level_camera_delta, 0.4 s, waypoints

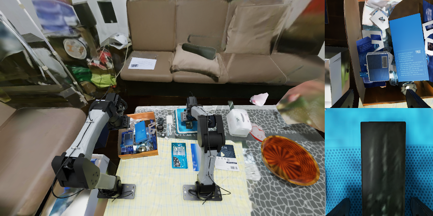R 173 801 556, 2 93 38, 100 -1 -1, 76. L -246 631 386, 5 98 21, 100 -6 6, 67. Camera 838, -2 77 64, 100 3 0

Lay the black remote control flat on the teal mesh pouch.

R498398514526499502501 L500500500499500500499
